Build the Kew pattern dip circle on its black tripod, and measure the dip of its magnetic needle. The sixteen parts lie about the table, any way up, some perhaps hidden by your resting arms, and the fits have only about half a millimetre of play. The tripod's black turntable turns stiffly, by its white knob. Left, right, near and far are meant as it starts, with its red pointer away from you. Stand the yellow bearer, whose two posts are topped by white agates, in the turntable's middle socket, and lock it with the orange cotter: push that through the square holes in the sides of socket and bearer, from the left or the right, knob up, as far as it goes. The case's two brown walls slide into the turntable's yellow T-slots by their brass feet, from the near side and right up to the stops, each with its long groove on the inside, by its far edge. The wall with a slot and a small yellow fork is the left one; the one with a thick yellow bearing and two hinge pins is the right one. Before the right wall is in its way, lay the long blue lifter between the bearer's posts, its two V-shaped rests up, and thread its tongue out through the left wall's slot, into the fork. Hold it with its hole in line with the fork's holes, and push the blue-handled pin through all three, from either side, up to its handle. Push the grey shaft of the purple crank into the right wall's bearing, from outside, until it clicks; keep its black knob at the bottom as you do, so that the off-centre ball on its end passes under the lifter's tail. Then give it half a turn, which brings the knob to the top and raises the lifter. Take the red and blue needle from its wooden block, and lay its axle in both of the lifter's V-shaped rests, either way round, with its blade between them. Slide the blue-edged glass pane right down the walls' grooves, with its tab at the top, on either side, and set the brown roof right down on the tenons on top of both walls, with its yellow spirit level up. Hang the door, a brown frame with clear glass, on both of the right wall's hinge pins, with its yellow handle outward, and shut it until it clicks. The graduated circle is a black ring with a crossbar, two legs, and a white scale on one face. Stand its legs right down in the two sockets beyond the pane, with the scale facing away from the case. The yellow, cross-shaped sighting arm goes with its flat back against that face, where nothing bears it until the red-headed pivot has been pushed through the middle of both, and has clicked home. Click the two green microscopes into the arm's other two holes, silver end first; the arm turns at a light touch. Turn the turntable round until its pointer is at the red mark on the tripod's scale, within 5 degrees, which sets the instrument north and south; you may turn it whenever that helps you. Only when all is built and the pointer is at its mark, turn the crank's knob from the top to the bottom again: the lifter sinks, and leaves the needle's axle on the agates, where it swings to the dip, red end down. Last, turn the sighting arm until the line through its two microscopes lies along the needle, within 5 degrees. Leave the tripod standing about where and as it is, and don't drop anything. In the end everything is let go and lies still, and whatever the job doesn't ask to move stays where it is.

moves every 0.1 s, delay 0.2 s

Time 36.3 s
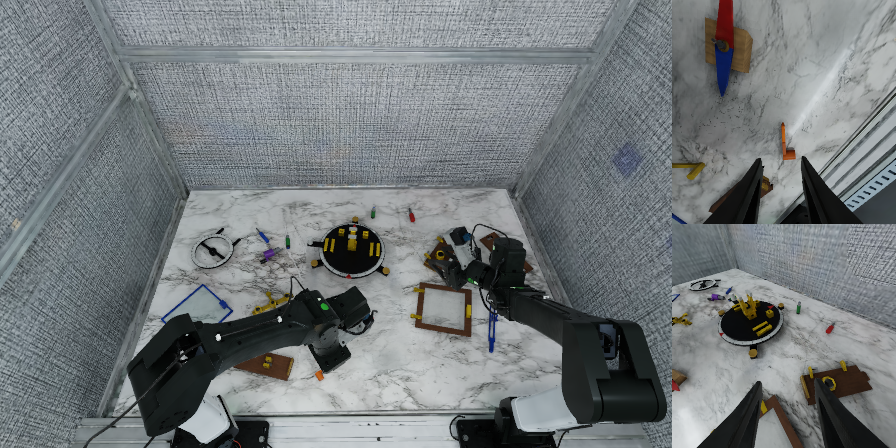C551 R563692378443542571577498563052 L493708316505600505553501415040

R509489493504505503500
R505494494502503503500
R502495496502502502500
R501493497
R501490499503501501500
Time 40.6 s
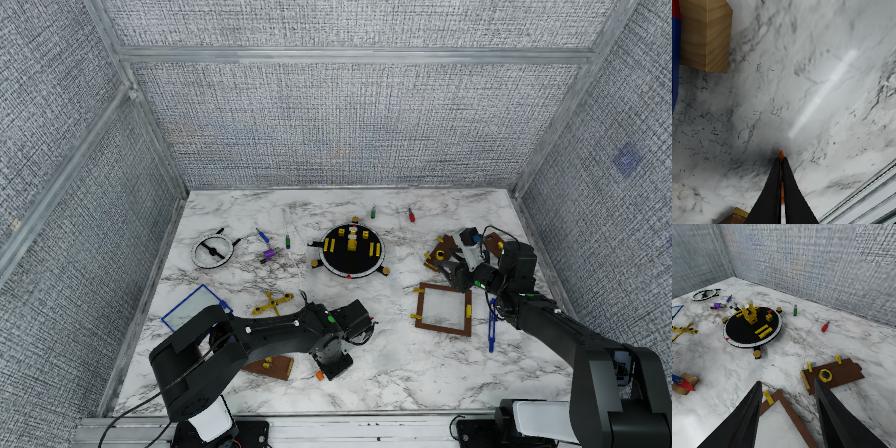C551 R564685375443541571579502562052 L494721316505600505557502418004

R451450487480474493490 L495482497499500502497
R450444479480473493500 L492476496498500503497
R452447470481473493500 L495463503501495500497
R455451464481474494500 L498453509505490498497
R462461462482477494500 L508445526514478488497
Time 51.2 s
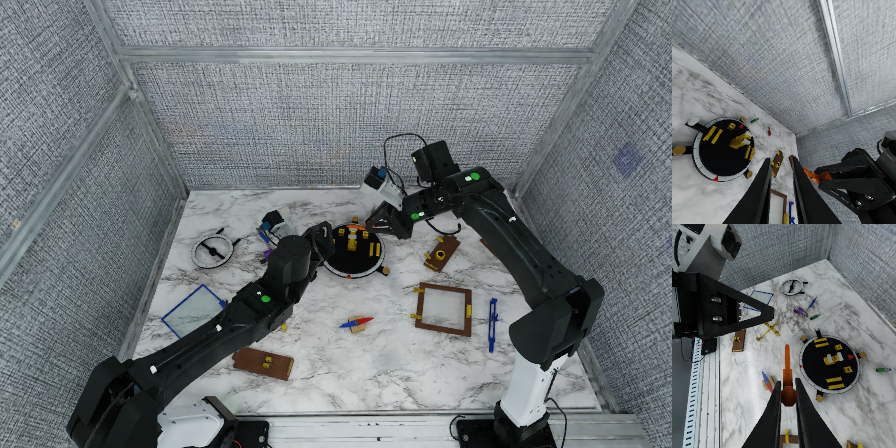C551 R515654370425565512528515595014 L491656370534524591562421498023

R506548533509490507490 L466553498517532547500
R511562537509489507490 L471546495516529539500
R513568539510489507490 L476540493515527533500
R514565534510490508490 L483531490514523526500
R514559529510491508490 L485524489514521521500
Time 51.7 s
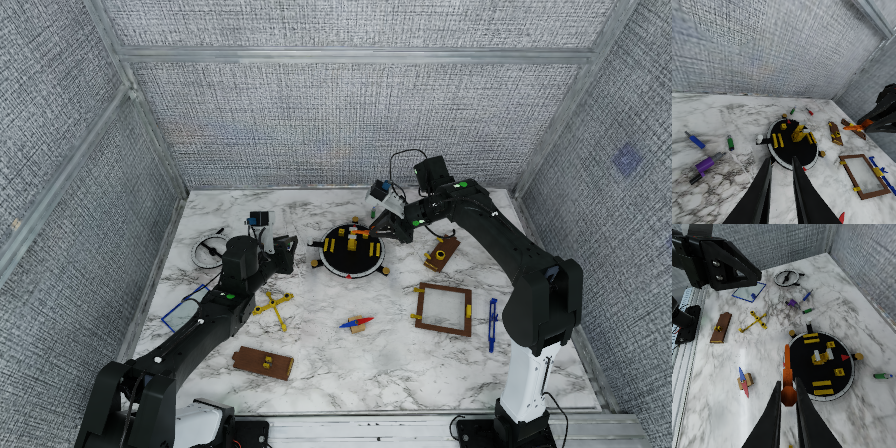C551 R519673381423562510521511597014 L470675374543534584589468467023

R512548523509492508490 L489521489512517517500
R510541519509492508490 L490520490510515514500
R507533514508493508490 L493518490508512511500
R506529509506494507490 L493517490507510509500
R503524506504496506490 L491524489501506508500
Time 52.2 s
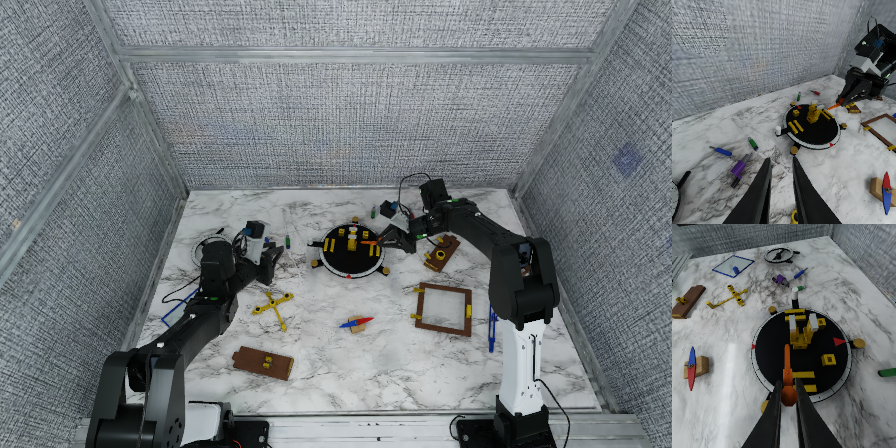C551 R527700393419559508513504599014 L461682374551533580585496447023

R501521505502497506490 L488532488494502506500
R493519500500498504490 L492529488493500504500
R487519496499498503490 L496526488493500502500
R491505500501500503490 L500522488493501501500
R497491507503502503490 L500519490494501501500
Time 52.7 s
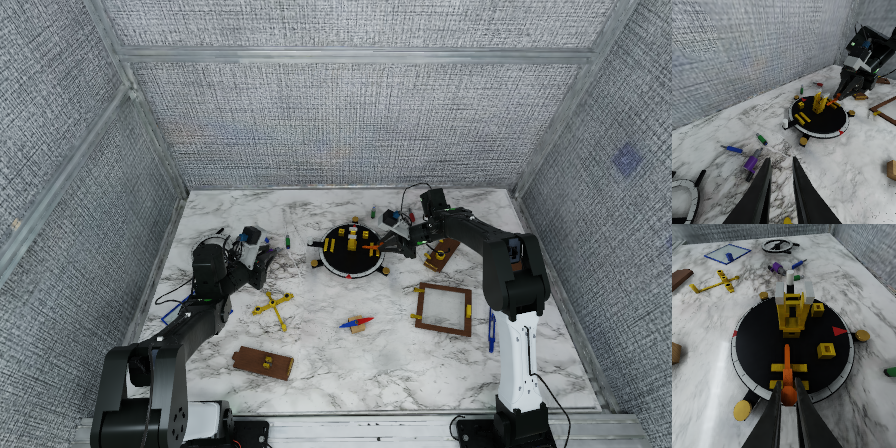C551 R528708396418557509511501599014 L457685373550534579584503445023

R499490506502502503490 L500518490494501500500
R499491503501501502490 L500517491495501500500
R499492501 L500515492495500500500
R498492500 L500510494497500500500
R499492501 L500505497
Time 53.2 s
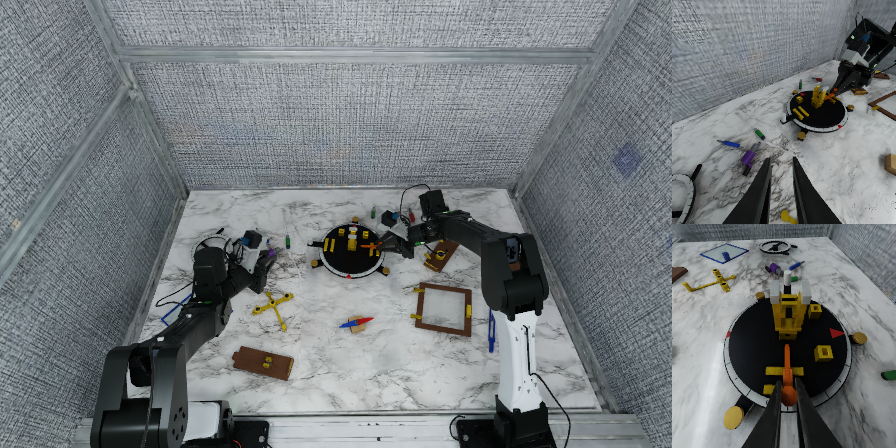C551 R527709397417555511511498599014 L457689372550537578583502445023

R499492500
R499492501
R498493500
R498493500
R499493501
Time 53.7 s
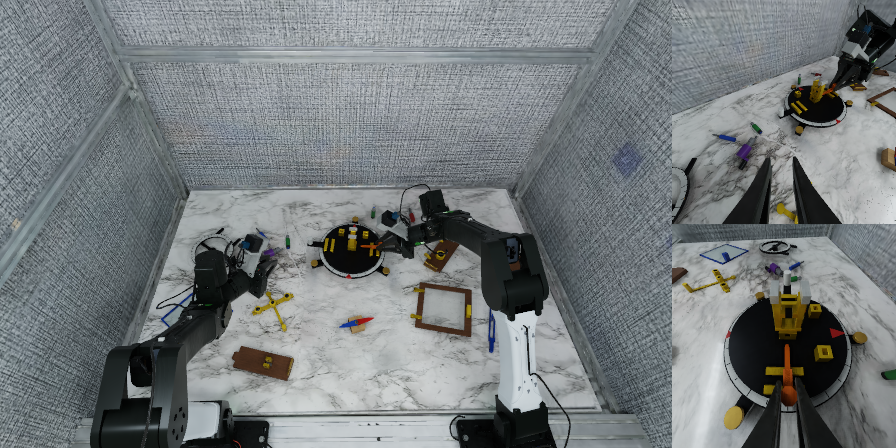C551 R527709397417555511512499599014 L457691370550539577583501445023

R500493501
R499493501
R499494500 L500498501
R499494500 L500498501
R499495500 L500498501
R500497500 L500498501
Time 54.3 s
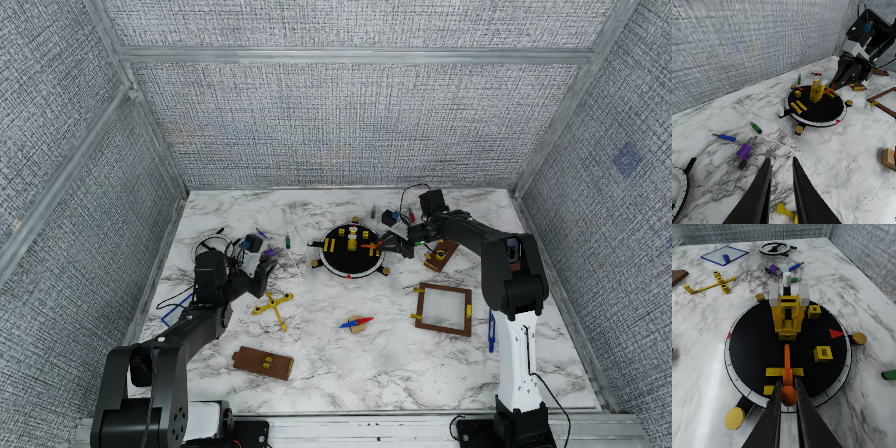C551 R527708397417555511512499599014 L457691370550540577583501445023

hold
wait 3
R498502500500501499490
R495502501499501497490
R496505501499501496490
R497509501500502495490
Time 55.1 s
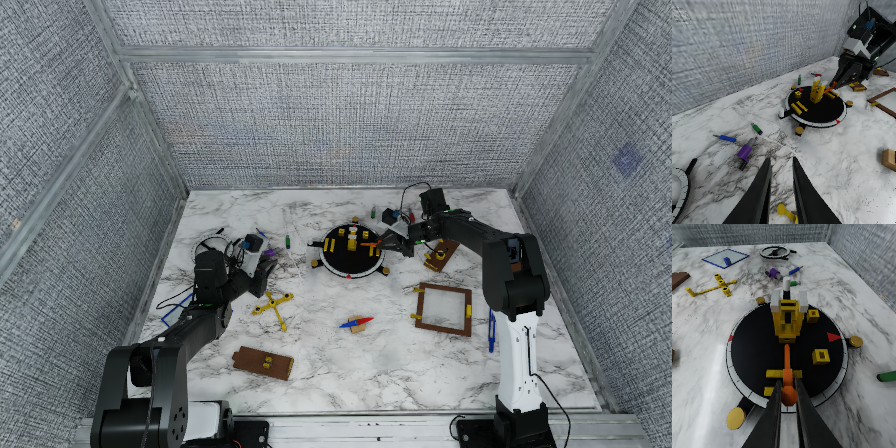C551 R527707397417554511512498599014 L457691370550539577583501445023

R499512499499502495490
R500513498498502496490
R500512498498502496490
R499512498498501497490
R499512497498501497490
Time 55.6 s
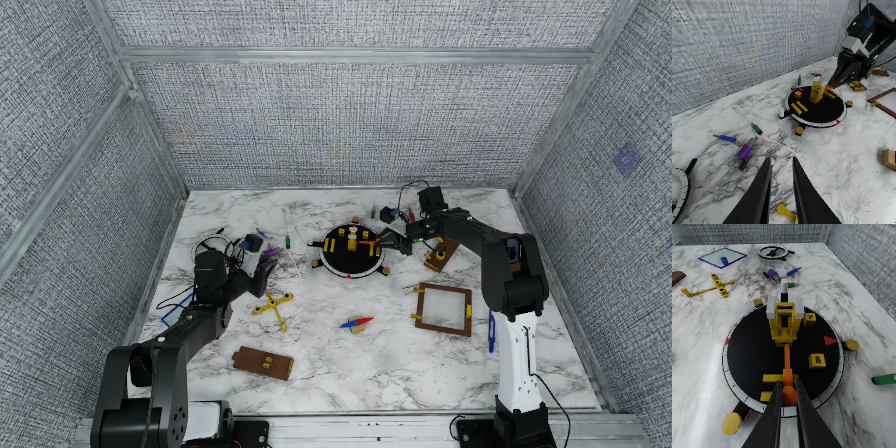C551 R526706398417555513513496599014 L457691370550539577583501445023

R499512497498501497490
R499512497498501497490
R498512497498501497490
R499512497498501497490
R499511497498501497490
R501512497498501497490
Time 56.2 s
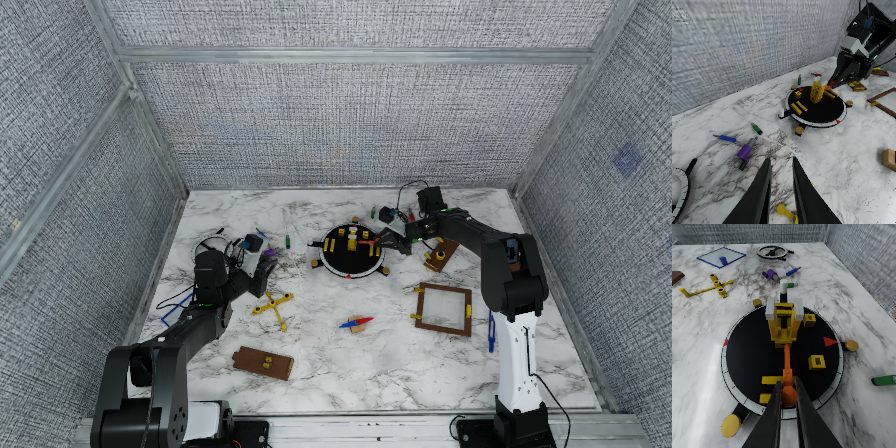C551 R525706398418555513513496599014 L457691370550539577583501445023

R501511497498501497490
R501511497498501497490
R501511497498501498490
R501509497
R501507498
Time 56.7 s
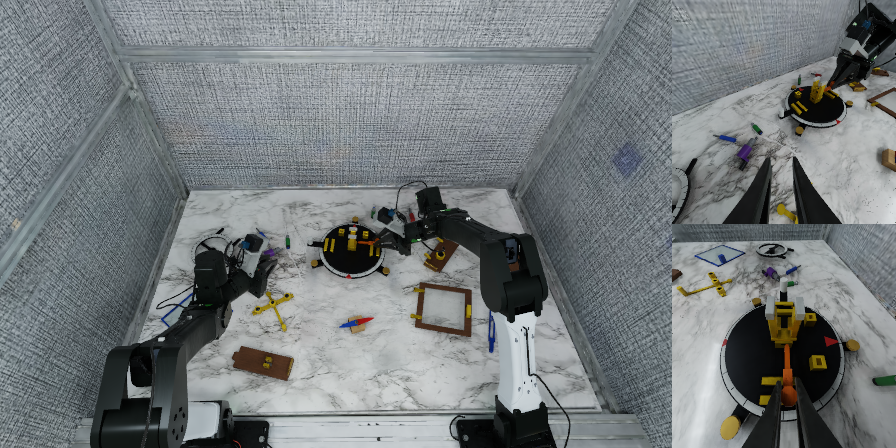C551 R525707398418556513513496599014 L457691370550539577583501445023

R500504500
R500502500
hold
hold
hold
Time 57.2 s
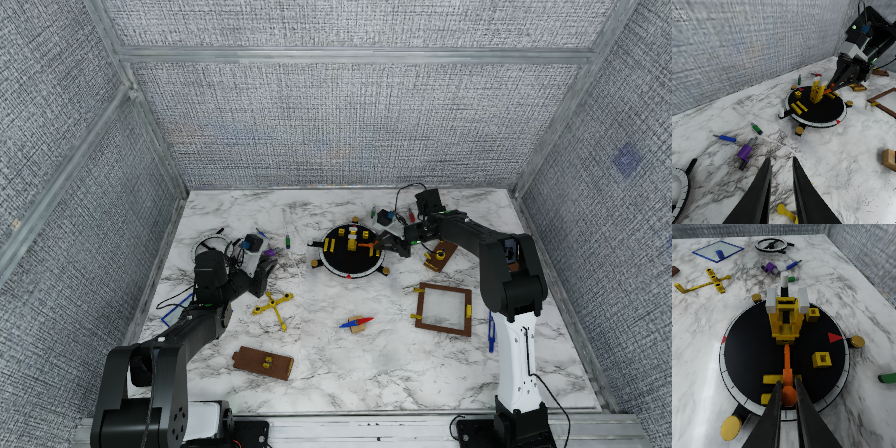C551 R525708398419557513514497599014 L457691370550539577583501445023

hold
R499502499
R499502499
R498502499
R498501500
R498501500
hold
R499501501
R499501501
